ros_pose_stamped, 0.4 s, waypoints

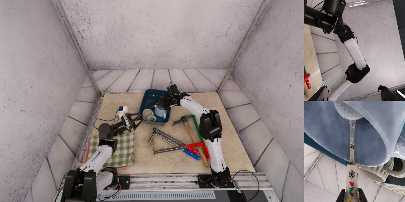R 477 20 134, 24 68 -69, -89 -13 -43, 15. L 261 136 300, 40 -90 18, -21 10 97, 70. Camera -138 70 896, 66 0 -75, -1 -100 -1
right_pose: {position: {x: 0.4774, y: 0.0197, z: 0.1335}, orientation: {x: -0.743, y: 0.543, z: 0.115, w: 0.374}}
right_gripper: {position: 0.0146}
left_pose: {position: {x: 0.2615, y: 0.1363, z: 0.3005}, orientation: {x: 0.635, y: 0.084, z: 0.214, w: 0.738}}
left_gripper: {position: 0.0696}

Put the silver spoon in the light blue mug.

right_pose: {position: {x: 0.4758, y: 0.0208, z: 0.1251}, orientation: {x: -0.745, y: 0.542, z: 0.123, w: 0.369}}
right_gripper: {position: 0.0000}
left_pose: {position: {x: 0.2597, y: 0.1370, z: 0.2971}, orientation: {x: 0.635, y: 0.080, z: 0.219, w: 0.736}}
left_gripper: {position: 0.0702}
